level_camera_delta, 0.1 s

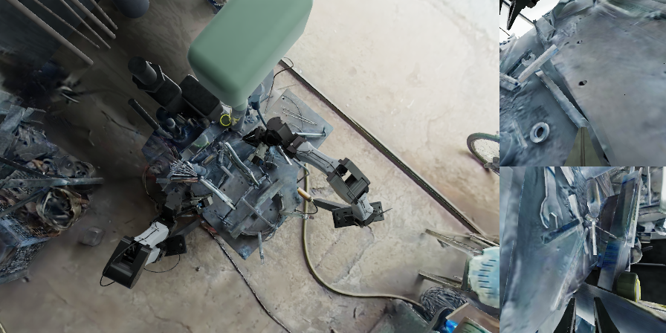R -21 1206 173, -85 52 5, -47 -81 34, 19. L -173 1238 -55, 79 50 37, 33 17 -93, 0. Camera 2073, -1 100 5, 100 1 0

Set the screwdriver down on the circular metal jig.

R466500491513483505499 L500500500500500500501
